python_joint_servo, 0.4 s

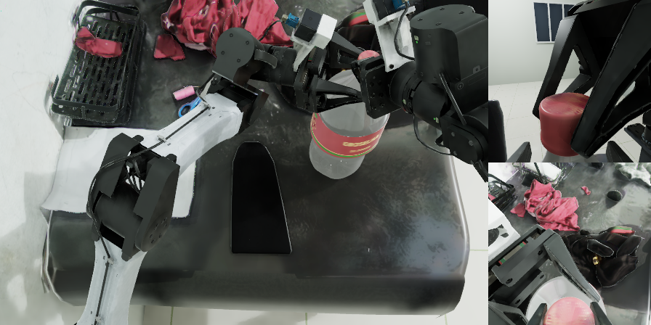R joints 29 86 94 -43 3 2, 385 -107 333, 74 35 -57, 42 -91 0, 34. L joints -30 133 102 59 75 -27, 386 -105 296, -29 -95 12, -96 29 -2, 61. Camera -13 18 870, 42 7 -91, 3 -100 -7
right.servo_j([0.509, 1.498, 1.639, -0.748, 0.060, 0.040])
right.gripper.move(0.034)
left.servo_j([-0.528, 2.313, 1.783, 1.028, 1.306, -0.465])
left.gripper.move(0.061)

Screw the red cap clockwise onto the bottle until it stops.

right.servo_j([0.685, 1.591, 1.744, -0.898, 0.616, 0.466])
right.gripper.move(0.000)
left.servo_j([-0.535, 2.310, 1.781, 0.970, 1.291, -0.439])
left.gripper.move(0.058)
